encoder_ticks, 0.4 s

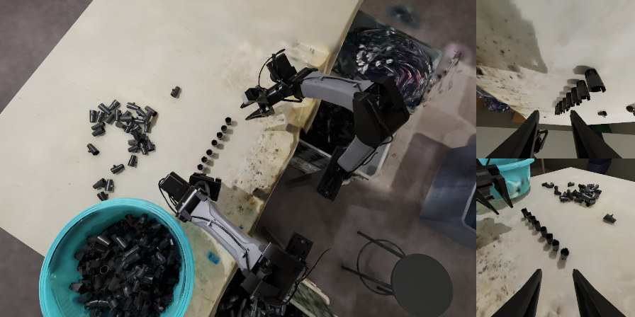R joints -22 105 64 -23 -55 -59, 413 -201 110, 54 67 -51, 78 -63 -1, 46. L joints -6 115 89 -55 27 -114, 402 72 86, 8 -46 -89, 97 25 -4, 47. Camera 288 80 848, 9 -15 -98, -87 -50 0
1803,3248,2776,1787,1428,1372,46,1977,3355,3057,1427,2357,754,47

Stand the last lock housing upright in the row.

1803,3248,2776,1787,1428,1372,47,1969,3324,3052,1426,2359,752,47
